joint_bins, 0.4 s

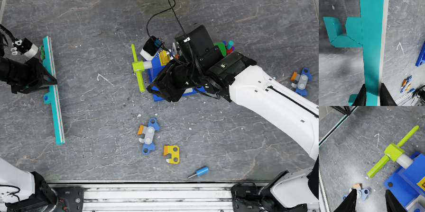R joints 38 94 68 -29 -25 -7, 288 7 154, 16 66 -74, 82 -50 -27, 44. L joints 16 102 68 -58 29 2, 324 313 74, 12 -48 -87, 22 -84 50, 20. Camera 3 6 815, 32 -1 -95, -1 -100 1

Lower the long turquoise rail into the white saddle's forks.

154 127 107 163 159 185 119 110 106 85 181 157 81 0
